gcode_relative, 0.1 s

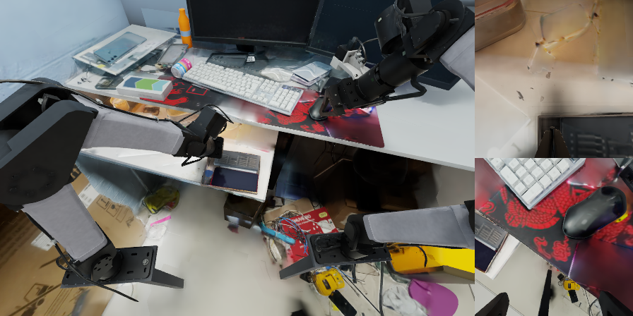R 286 -280 262, 42 14 -90, 28 -96 -1, 86. L 345 55 53, 61 -15 -78, -23 -97 1, 4. Camera -89 14 578, 59 -7 -81, -7 -100 3

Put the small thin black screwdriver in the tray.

T1 G91 G1 X0.0 Y0.0 Z0.0 A0.0 B0.0 C0.0 S86.8
T2 G91 G1 X0.0 Y0.0 Z-1.4 A-0.2 B-0.2 C0.0 S0.0
